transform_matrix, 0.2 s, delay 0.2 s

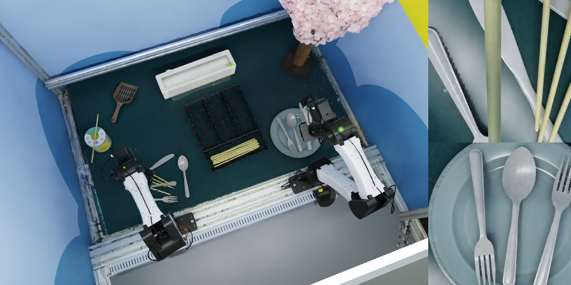R 164 -293 189, 39 0 -92, 0 -100 0, 22. L 173 339 104, -2 -1 -100, 79 -61 -1, 4. Camera -124 168 1364, 28 -10 -95, -33 -94 0
right matrix: 0.922 -0.001 0.387 0.164 0.001 -1.000 -0.004 -0.293 0.387 0.004 -0.922 0.189; gripper: 0.022
left matrix: 0.609 0.793 -0.023 0.173 0.793 -0.609 -0.008 0.339 -0.021 -0.013 -1.000 0.104; gripper: 0.004

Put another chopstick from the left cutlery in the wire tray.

right matrix: 0.922 -0.002 0.386 0.164 -0.001 -1.000 -0.004 -0.293 0.386 0.003 -0.922 0.189; gripper: 0.023
left matrix: 0.615 0.788 -0.012 0.174 0.788 -0.616 -0.007 0.337 -0.013 -0.005 -1.000 0.107; gripper: 0.000
